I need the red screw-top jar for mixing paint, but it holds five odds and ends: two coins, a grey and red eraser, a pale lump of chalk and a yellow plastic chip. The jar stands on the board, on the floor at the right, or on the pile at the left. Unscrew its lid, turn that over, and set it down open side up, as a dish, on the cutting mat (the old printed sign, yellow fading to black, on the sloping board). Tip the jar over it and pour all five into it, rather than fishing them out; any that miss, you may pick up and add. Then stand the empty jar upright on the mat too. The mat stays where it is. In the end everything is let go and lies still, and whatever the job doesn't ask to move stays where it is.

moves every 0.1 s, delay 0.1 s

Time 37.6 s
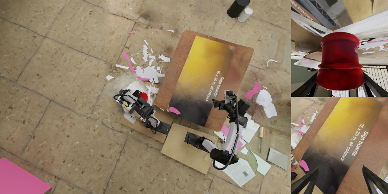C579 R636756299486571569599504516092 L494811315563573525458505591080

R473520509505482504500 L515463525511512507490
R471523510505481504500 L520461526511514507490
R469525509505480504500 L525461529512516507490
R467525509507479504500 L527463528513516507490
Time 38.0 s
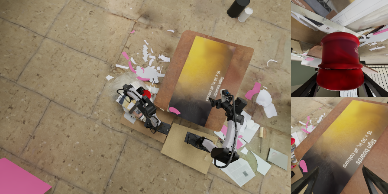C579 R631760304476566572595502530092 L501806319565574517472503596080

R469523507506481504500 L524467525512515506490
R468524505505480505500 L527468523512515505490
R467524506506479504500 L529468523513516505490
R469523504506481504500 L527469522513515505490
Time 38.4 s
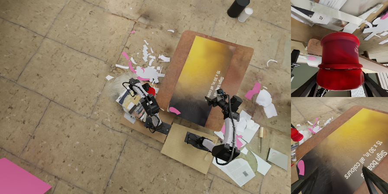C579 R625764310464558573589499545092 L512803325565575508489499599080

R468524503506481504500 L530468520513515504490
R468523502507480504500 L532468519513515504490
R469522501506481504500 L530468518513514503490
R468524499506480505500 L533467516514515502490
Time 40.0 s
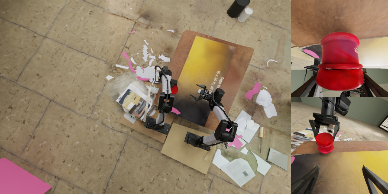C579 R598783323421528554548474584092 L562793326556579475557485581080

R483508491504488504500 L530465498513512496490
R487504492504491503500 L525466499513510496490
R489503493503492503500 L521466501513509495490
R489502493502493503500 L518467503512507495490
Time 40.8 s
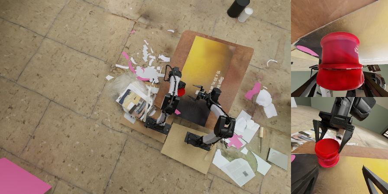C579 R594786323415523547540468586092 L575791321551580469570482569080

R493502494499496502500 L513469504511505495490
R494502495500496502500 L512468504511505494490
R495501495500497502500 L511468505511504494490
R497501496 L508470505511503494490
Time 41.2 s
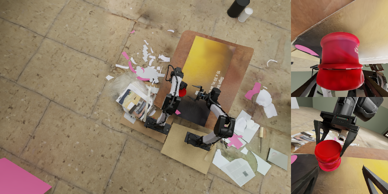C579 R592786322414522545538469587092 L577790320550581468573482566080

R498501497 L507470506510502494490
R499502498 L506470507510501494490
R500502498 L506470507510501494490
R500502499 L506470507510501494490
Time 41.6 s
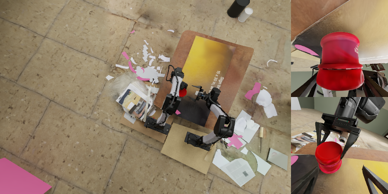C579 R592786321413521544537469588092 L578790319549581467573482565080

R500502499 L506470507510501494490
R500502499 L505473506509501495490
R500503499 L504481503506501496490
R500503499 L503492501502501498490
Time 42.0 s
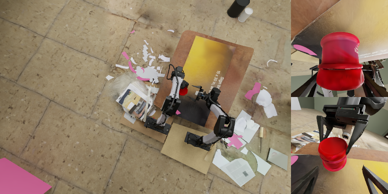C579 R592786322413521544537469588092 L578784321552581474573474563080

R500503498 L502499499
R500502499
L501502501
L500502501
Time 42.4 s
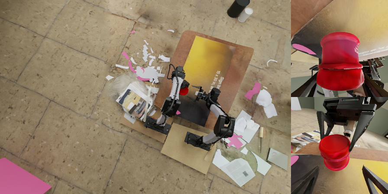C579 R592786321413521544537469588092 L579782321553581474573472562080

L500502501
L500502501
L500502501
L500503500
L500503500
L500503500
L500503500
L500503500
L500503500
L500503500
L500502500
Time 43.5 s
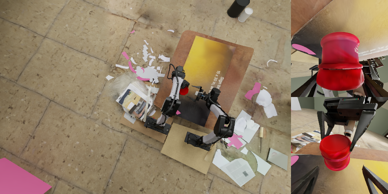C579 R592786321413521544537470588092 L579782321553581474573472562080

hold
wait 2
R494502501500498499500
R488504503500496499500
R481506505501494499500
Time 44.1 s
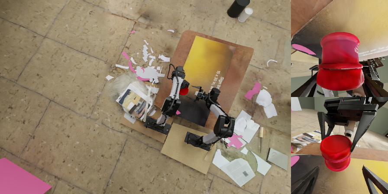C579 R591787320412522543536472589092 L579782321553581474573472562080

R480503509503494499500
R486498510505496499500
R488495511505496499500
R490494512505497499500
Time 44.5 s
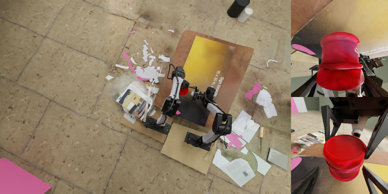C579 R584791320410523537531474592092 L579782321553581474573472562080

R489495512505497499500
R490496510504497499500
R491495510504497499500
R491495509504497500500
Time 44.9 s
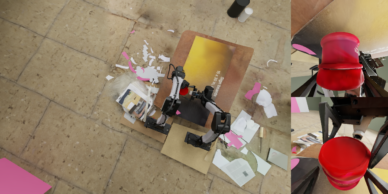C579 R581792322409523534528473592092 L579782321552581474573473562080

R491496508504497500500
R490497508503496500500
R491496507503497500500
R494495505503497500500
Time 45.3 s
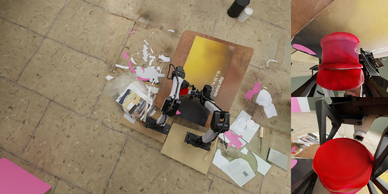C579 R579792324408523533526472592092 L579782321552581474574473562080

R496495504503498500500
R497495504503498500500
R497495504503498500500
R497495504503498500500
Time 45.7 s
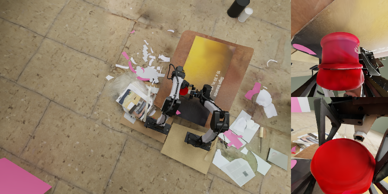C579 R578792324408523532525472593092 L579782321552581473573473562080

R498495503503498500500
R500495502503499501500
R501496501
R501497500
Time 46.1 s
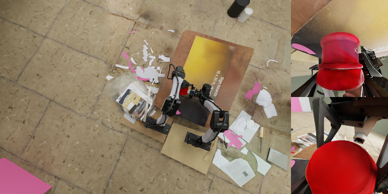C579 R577791325408523531524470592092 L579782321553581473573473562080

hold
hold
hold
hold
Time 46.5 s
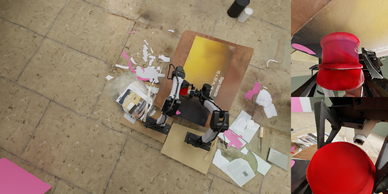C579 R577791325407522531523469592092 L579782321553581473573473562080

hold
hold
R500501500499500500473
R500501500499500500473
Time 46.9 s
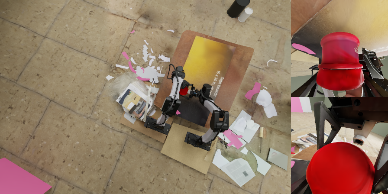C579 R577791325407522531524470592088 L579782321553581473573473562080

R500501500500500499481
R500501500500500499481
R500501500500500499481
R500501501499503500490 L499500500499498499490
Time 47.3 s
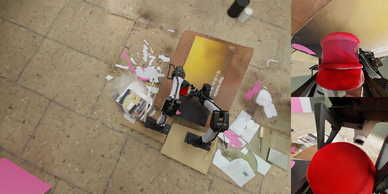C579 R577791325407522531524470592084 L579782321553581473573473562080

R500502502499505500490 L499500501498496499490
R501503503497510501490 L500500501496492498490
R502503503495513502490 L500499501493488497490
R502502502492517504490 L501498500490484496490
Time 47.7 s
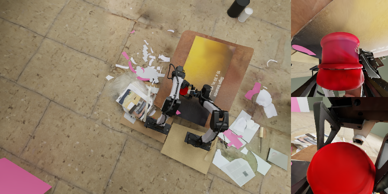C579 R577791325408520535528468591084 L579782322553581474574471561080

R501501501490519505490 L501498500487480496490
R501499503489522506490 L500496501485476495490
R500496505489523506490 L500493504485474494490
R500493505490524505490 L500491504485473493490
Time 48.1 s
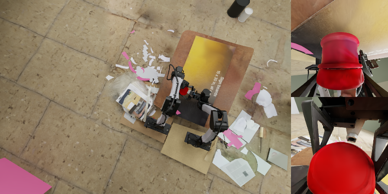C579 R578793326414517548543475587084 L580784322556579475567475570080

R501492504492524505490 L500489502486475494490
R501491504494524504490 L501489501487476495490
R501491504494524504490 L501489501488478495490
R501491503495524504490 L500490500488478495490
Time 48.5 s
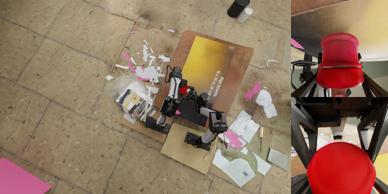C579 R578793327426519565563484576084 L580784325563575480549481585080

R502491503496523503490 L500489500488478495490
R502491502496523503490 L501489499488479495490
R503491502496523503490 L501489499488479495490
R503491501497520502490 L502489498489482495490
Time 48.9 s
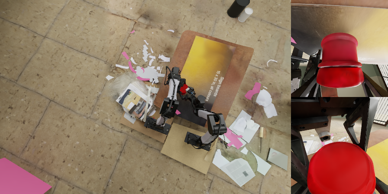C579 R578793328441523578578490562084 L579784326566574487532488594080

R503490500499517502490 L501490497490485495490
R499479500504510502490 L499498496492490497490
R502471504507507502490 L496506493492493500490
R503470503508505501490 L496501492493495500490
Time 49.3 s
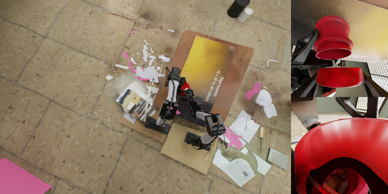C579 R579799327453530583586495551084 L581780328571570493519491598080

R501470503508503501490 L495496492495497500490
R500470502508502501490 L495493493496498500490
R500470502508502501490 L495492495497498500490
R501474502508502501490 L495490499
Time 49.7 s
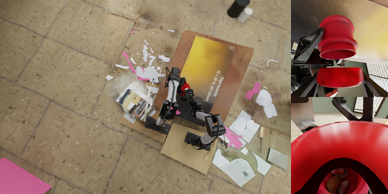C579 R579797327454529584587495549084 L581779327572569491518494598080

R501481502506502501490 L495490499
R501491501503501501490 L494490499
R500497500 L494491499
R500498500 L494492500
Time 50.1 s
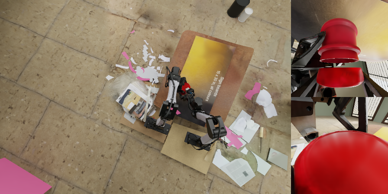C579 R579792328455524586588493548084 L581776326572569490518495598080

R500498500 L494495500
L494497500
L494499500
L494499500
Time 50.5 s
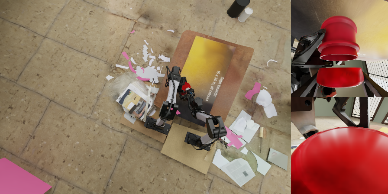C579 R579791328455524586588493548084 L581775326572569491518494598080

L494499500
L494499500
L495500500
L496501500
L497502499
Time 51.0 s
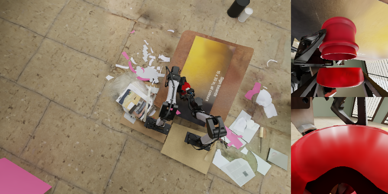C579 R579791328455524586588493548084 L580774327572569492517494598080

L498503499
L498503499
L498503499
L499503499
L499503499
L499502499
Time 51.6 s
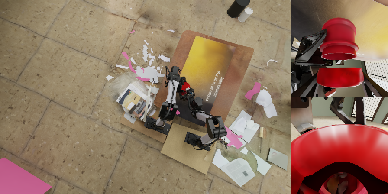C579 R579791328455524586588493548084 L580774327572569492516495599080

L500502499
L500502499
L500502498
L500502499
L500502499
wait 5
R509500497500502500490 L498499500
R518500494500505500490 L496499501
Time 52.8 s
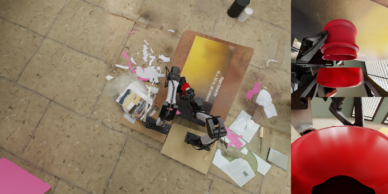C579 R579791328455524586588493548084 L579774326572569492516495599080

R530500489500508500490 L496498502
R540500488500510500490 L496498503
R541501489499510500490 L497497504
R541501489499510500490 L497497504
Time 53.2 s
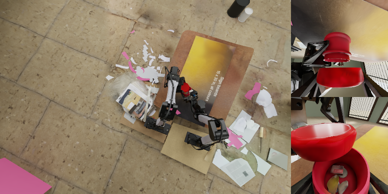C579 R587791324461523589591493541084 L578774326571569491515497599080

R541502488500510500490 L497496505503501499490
R541502487500510500490 L497496506503501499490
R540503487499509500490 L496495506503501499490
R538503487499509500490 L496494506503502499490
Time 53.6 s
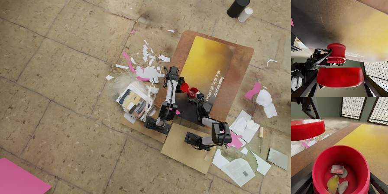C579 R601790319473523593595492530084 L577774326571570491514498599080

R527502490494508505490 L498494506518516493490
R516502492490507509490 L500493508533531487490
R510500494488508513490 L502493507545542482490
R512496497488510515490 L504495506551547479490
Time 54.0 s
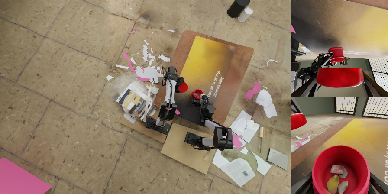C579 R610791315480529594598499521084 L575774326573567491528482594080

R515495500489512515490 L506497506555548477490
R517490504490513515490 L506498506557547476490
R517484508492514514490 L506498505560546475490
R516482508493514514490 L506498505561544474490
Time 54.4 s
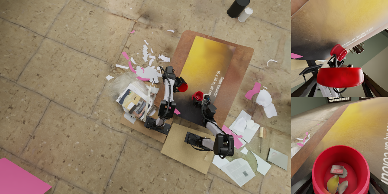C579 R612793311485543589598516509084 L575772326581558488555435553080

R516483508493515514490 L505499504562542474490
R516485507492515514490 L505499504563540473490
R516486506492516514490 L505499505565537472490
R517485507492516513490 L505498507567535470490
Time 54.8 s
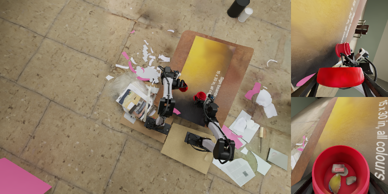C579 R616792309490554584595530492084 L575772325586547483546412487080

R517484507493517513490 L505498507568532469490
R517483507493517512490 L505498508570530469490
R517484506493517512490 L504496510573527467490
R517484506493517511490 L504495511575525466490
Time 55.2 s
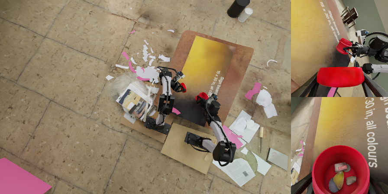C579 R619791307495564577588539473084 L575773323591536478511428431080

R517484506493518511490 L507499512561519473490
R517485506493518510490 L511504511547513480490
R517485506493519510490 L517511507533509488490
R518488505493519510490 L522517501521506494490
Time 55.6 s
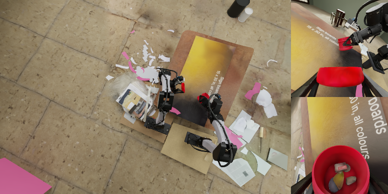C579 R623789306500572569577544454084 L576774324593528477485472405080

R517491505492519509490 L528521491511505497490
R518494504491519509490 L529517485505504499490
R517496504490519509490 L527511485502502500490
R518498504489520508490 L526511485501501500490
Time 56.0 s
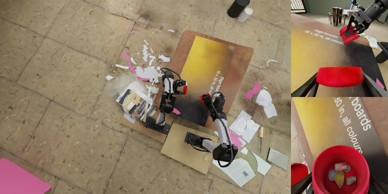C579 R626786304505578562563545438084 L584783323592531477478493403080

R517498504490520508490 L525512484499501500490
R518498504490520507490 L524513483498501501490
R518498502490521506490 L524512482498501500490
R518499502490521506490 L523510482498501499490
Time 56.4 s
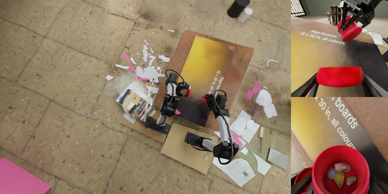C579 R630784303508585551547542422084 L591789319592532478477501403080

R518499502490521505490 L523509482498501499490
R519500502489521505490 L522508482498501498490
R519500501489521504490 L522507481498501498490
R519501501489521504490 L521507480498501497490
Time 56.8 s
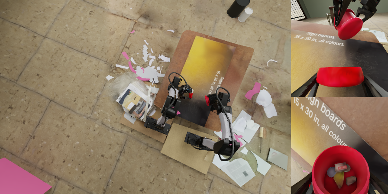C579 R633783301512591540528536411084 L598793315593531479476508403080

R519501500489521503490 L520506480497501497490
R519502500489521502490 L519505480497501497490
R519502499489521501490 L519505479496501496490
R519502499489521501490 L518506479496501496490
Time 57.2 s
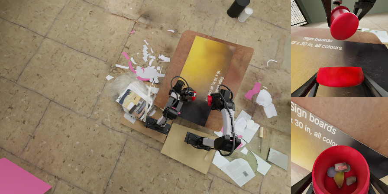C579 R636781300514595528509527404084 L605794310594526480476516404080

R519502498489521501490 L517509478494501497490
R519503498489521500490 L515513479493501497490
R516505499491515499490 L510516485491501500490
R516505499491515499490 L507519489490501501490
